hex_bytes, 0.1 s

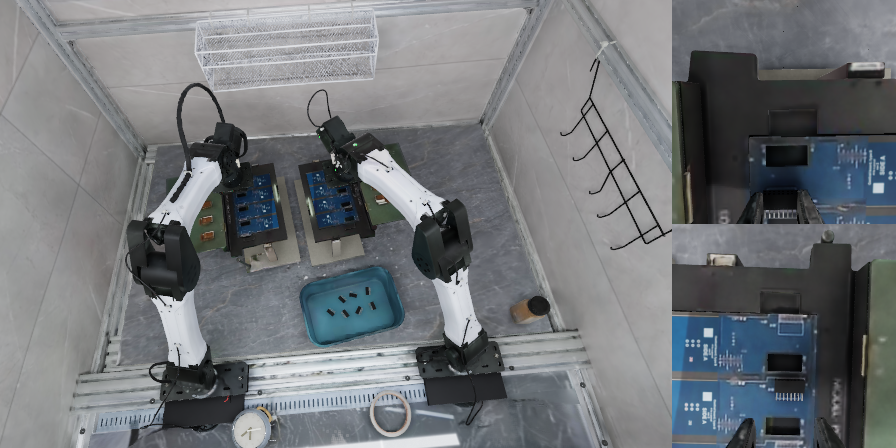R 1 816 576, -12 90 42, 96 0 27, 31. L -280 841 569, -9 93 35, 98 1 21, 19. Camera 973, -1 88 47, 100 1 0

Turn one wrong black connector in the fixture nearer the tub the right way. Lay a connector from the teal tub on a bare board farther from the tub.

7FA801803800800800A5F800800800800800800DC8
